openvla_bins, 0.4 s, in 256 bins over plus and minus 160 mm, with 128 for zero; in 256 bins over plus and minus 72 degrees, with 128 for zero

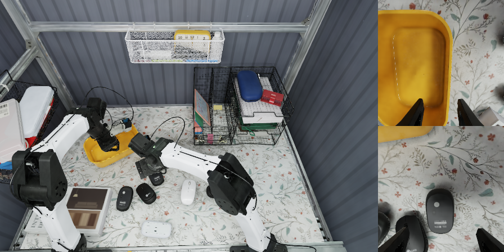R -139 166 882, -17 33 93, 90 -33 28, 83. L -317 78 917, 14 45 88, 58 69 -44, 44. Camera 886, 1 -63 -77

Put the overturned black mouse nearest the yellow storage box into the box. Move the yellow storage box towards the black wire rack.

127 153 161 127 127 126 236 132 156 165 128 130 129 126
